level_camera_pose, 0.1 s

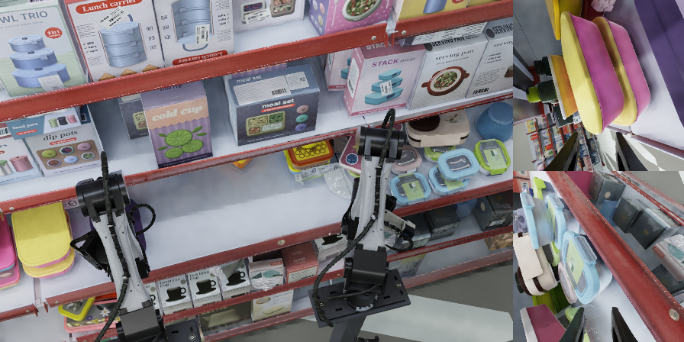R 358 1505 819, 61 56 56, -38 83 -42, 26. L -438 1443 660, -84 44 31, 40 90 -20, 35. Camera 1562, 0 85 52, 100 0 0
R590876455561556556462583458026 L390861415416544531540590480035

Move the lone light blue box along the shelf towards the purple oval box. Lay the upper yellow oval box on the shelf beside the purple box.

R592878456562556556461583460025 L388863415415544528540590481036
